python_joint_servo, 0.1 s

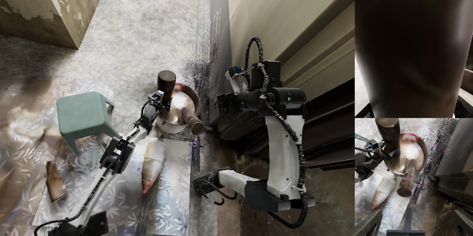R joints -13 77 98 -84 -6 -12, 272 -347 644, 46 -1 -89, 0 -100 1, 94. L joints -43 180 132 47 1 -4, 528 -207 304, 71 -70 -3, -70 -71 7, 93. Camera 82 -6 1149, 31 -25 -91, -31 -94 15
right.servo_j([-0.231, 1.337, 1.714, -1.472, -0.103, -0.206])
right.gripper.move(0.094)
left.servo_j([-0.759, 3.148, 2.297, 0.825, 0.013, -0.067])
left.gripper.move(0.093)

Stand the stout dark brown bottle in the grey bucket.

left.servo_j([-0.761, 3.146, 2.294, 0.836, 0.003, -0.063])
left.gripper.move(0.094)
